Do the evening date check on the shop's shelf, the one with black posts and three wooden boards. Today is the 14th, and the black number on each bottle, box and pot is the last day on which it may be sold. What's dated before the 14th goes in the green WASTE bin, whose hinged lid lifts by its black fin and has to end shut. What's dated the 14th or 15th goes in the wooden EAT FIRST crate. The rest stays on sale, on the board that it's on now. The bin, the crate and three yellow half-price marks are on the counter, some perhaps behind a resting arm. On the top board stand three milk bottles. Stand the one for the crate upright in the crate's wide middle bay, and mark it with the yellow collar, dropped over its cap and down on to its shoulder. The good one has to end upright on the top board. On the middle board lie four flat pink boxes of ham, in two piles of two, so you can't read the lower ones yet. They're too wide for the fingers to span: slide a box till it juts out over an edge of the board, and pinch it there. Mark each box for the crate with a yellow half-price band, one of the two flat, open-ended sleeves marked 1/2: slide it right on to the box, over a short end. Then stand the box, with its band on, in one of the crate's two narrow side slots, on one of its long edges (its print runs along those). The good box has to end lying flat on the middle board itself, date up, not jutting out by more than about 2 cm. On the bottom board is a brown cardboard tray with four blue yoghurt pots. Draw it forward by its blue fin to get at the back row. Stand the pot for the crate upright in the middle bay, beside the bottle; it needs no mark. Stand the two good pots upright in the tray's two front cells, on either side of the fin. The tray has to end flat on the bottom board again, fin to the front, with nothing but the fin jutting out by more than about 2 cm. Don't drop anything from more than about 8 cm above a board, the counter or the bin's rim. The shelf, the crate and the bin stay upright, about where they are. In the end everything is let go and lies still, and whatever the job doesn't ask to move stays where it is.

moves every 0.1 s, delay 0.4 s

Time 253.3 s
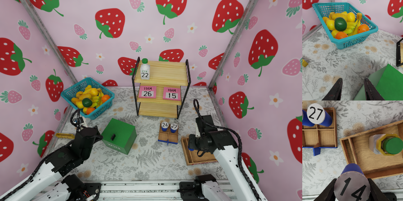C550 R557665311497596529598508483046 L421656331478550584593484534034

R532509505507499491490 L472505500495481499500
R523519506505499493490 L471508499494480499500
R516530505502501496490 L470510499493478499500
R510529504 L466514499491474499500
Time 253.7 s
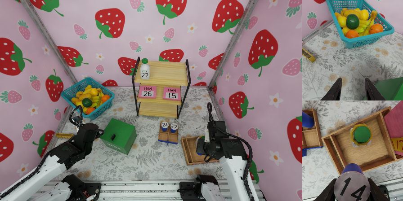C550 R569665304506595532595504470046 L413660333463556575584486552038

R506517505 L466516497491473499500
R504505509503499499490 L467515495492472498505
R503503508 L467514493492472498505
R502505505 L466513493493472499500
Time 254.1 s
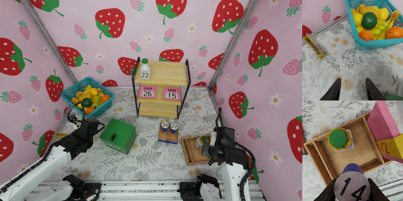C550 R575672303512593534594500467046 L406665335451562562572487568038

R500505505 L466514491493472500500
R500506503 L466516490493472501500
R499504502 L465516490493473501500
R499503501 L465516490494475502500
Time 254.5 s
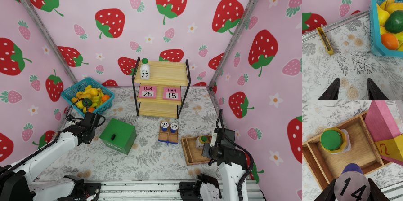C550 R576672305513592536594499467046 L398671337441568543551490586043

L467514489494479503500
L472512488494483503500
L480505488494488503500
L482502489495492503500
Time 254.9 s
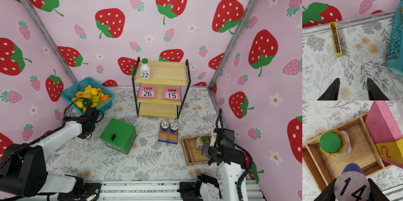C550 R576673305513592536594499467046 L389678338434571524527493596043

L484502489495494504500
L483504489494494504500
L484505488493495504500
L485505487493496503500
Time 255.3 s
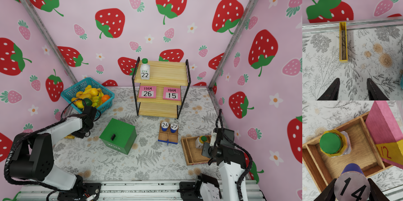C550 R576673306513592537594500467046 L384683338432572514514494599043

L485503488494496503500
L486505487493496503500
L487507486491497503500
L490505485491498503500
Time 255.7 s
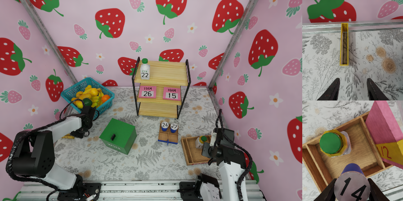C550 R576673305513592537594500467046 L381684338432572512510493599043

L492503485491499503500
L493501485492499503500
L493501485491499503500
L493501484491499503500
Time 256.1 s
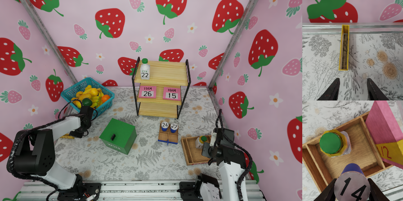C550 R576673305513592537594500467046 L379686338431572510507492599043

L493501484491499503500
L494501485491499503500
L496501487493500502500
L498501491495500502500
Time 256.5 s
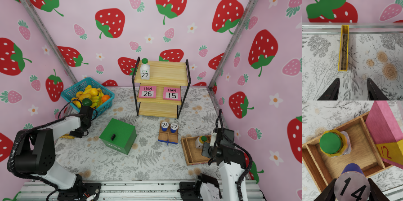C550 R576673305513592537594500467046 L378686338431572511507492599043

L499500495497500501500
L499500497
hold
hold
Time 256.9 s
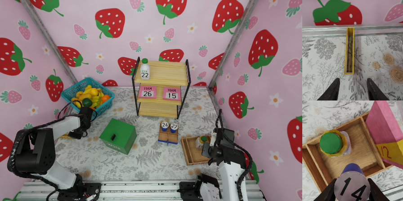C550 R576673305513592537594500467046 L377686335430571506507498600043

hold
R500507503
R501514506502500499490
R500520506
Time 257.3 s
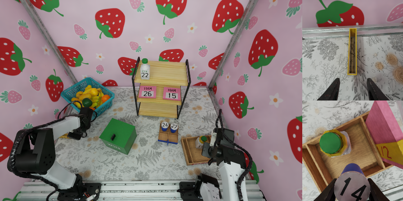C550 R576673305513592536594500467046 L377686334429570505507500600043

R500518507504500499490
R501510508505500499490
R502506509505500498490
R502504509505500498490
R502505508504500499490
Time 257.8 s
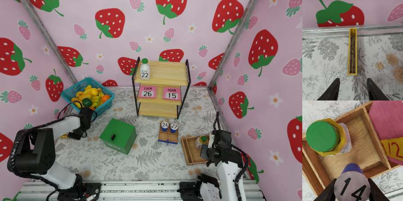C550 R575681304511594533595500467046 L377686334429570504507500600043

R502504507504500499490
R502504507503500499490
R502504506503500499490
R502504506503500499490
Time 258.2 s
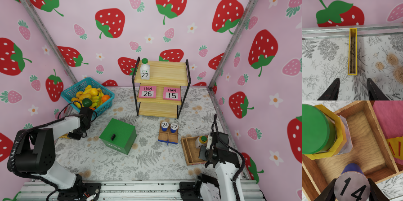C550 R575684304511594533595500467046 L377686334429570504507500600043

R502502506503500499490
R502500506503500499490
R502500505
R501500504
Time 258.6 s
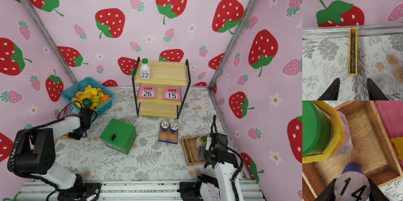C550 R575686304511594533595500467046 L377686334429570504507500600043

R501500503
R501500502
hold
hold
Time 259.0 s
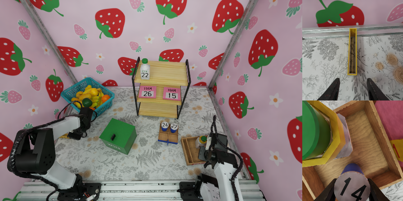C550 R575686305512593535595500467046 L377686334429570505507500600043

hold
hold
R499499500500500500515 L494506505502502500500
R499500500500500500515 L487512509503503499500
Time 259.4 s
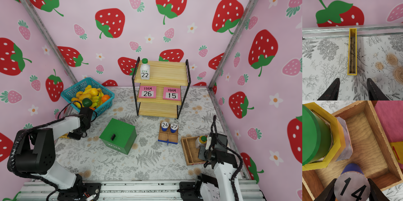C550 R576687306512593536595500467046 L377686334429570505507500600043

R500499500500500500514 L483516507502503499500
L484517507502502499500
R499489496 L488516505501502499500
R497482492499500500500 L491515505
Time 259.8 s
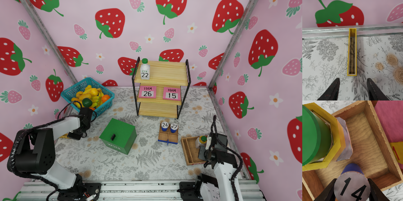C550 R576687306512593536595500467058 L375687334429570505507500600043

R497477490 L494511505501501498500
R498474493 L498507506501501498500
R498477494 L501504507502501498500
R498481495 L502502506502502498500
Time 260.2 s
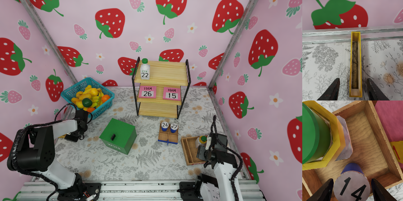C550 R575686304512593534595500467059 L369692333428569504506501600043

R499484495 L502501506502501497500
R499485496 L502501505502501497500
R499485497 L502501504501501497500
R499485498500500499500 L502500504
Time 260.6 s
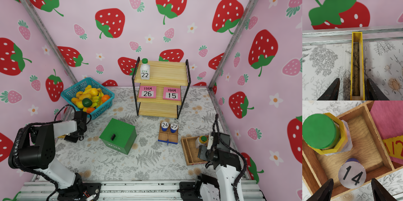C550 R575680304512593536595500467059 L368694333428569504506501600043

R499485498 L502500504
R500488498 L501499504
R501490498 L500498503
R501492498 L500498503
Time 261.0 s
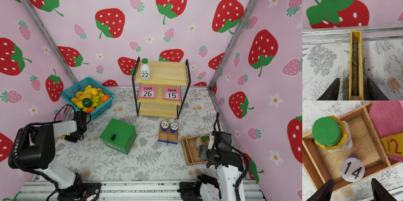C550 R575676303512593535595500468059 L368694334429571504507501600043

R501493498 L500498503
R501493499 L499498503
R501493500 L499498502
R501493500
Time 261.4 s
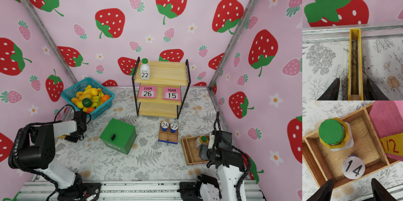C550 R574675303512593535595500468059 L369695334430571505507501600043

R501496500
R501498499
hold
L500500500500500501460
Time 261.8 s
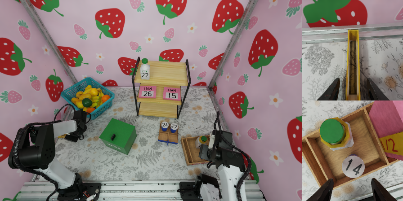C550 R574674303512593535595500468059 L369694335430571505507500600043

L500500500500500501460
L500500500500500501478
L500500500500500501484
L500500500500500501484
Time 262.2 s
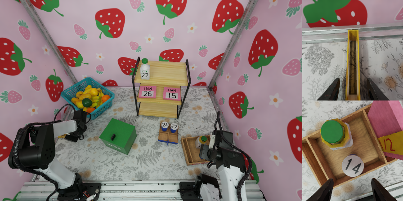C550 R574674302512593535595500468059 L369694335430571505507500600033

L500500500500500501484
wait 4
L499500498
L499500498
hold
hold
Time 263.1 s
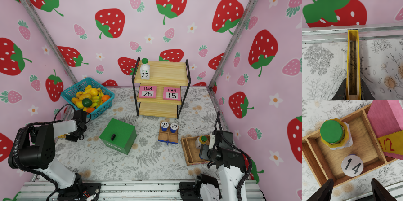C550 R575674302512593535595500468059 L368694335430571506507500600017

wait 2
R495494504501495501500 L501489495498500500490
R490487508502490501500 L502478491495501499490
R483479515503484501500 L505464496496504502490
R478475519503479501500 L507450506499507504490
R474477524503476502500 L514446516501514508490
R472478529504475502500 L521448519501519510490
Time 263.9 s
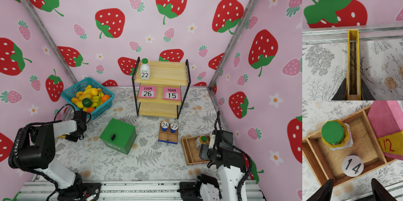C550 R574672304512592537595500470059 L368694333430571503507503600017

R471485533504475502500 L524457516500521511490
R471489537505476501500 L524462514500520511490
R476492535506481501500 L520470510500516510490
R476496537506481501500 L520475509500515510490
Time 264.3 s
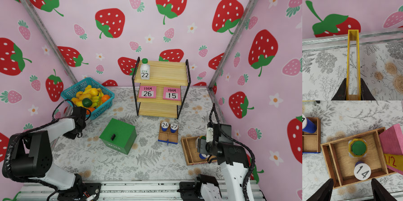C550 R568663310505590543599500488059 L371682336427568510515502599017

R474499539507481501500 L521477507500515510490
R474500538507481501500 L521477507501515510490
R472503538507480501500 L523474507502516510490
R470505539507479501500 L525473508503517511490
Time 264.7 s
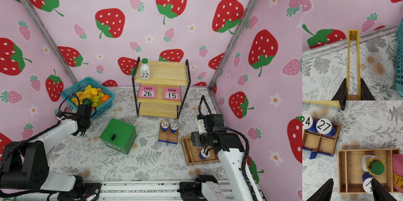C550 R560661321494590544599501512059 L380671341424560527536505593017

R473504534506481501500 L522476507503514509490
R472508534507481501500 L524476506503515510490
R472510534508481501500 L526474505504516511490
R475509530507484501500 L524477504503514509490
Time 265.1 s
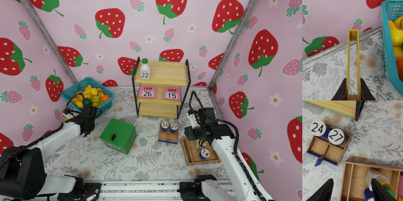C550 R552663331486589544595500530059 L388666343425553539551510585017

R478518523503487501500 L527474504504515510490
R480525517500490501500 L530471504505516512490
R485520511500493502500 L537470501506519514490
R490513506500495502500 L538467500506520514490
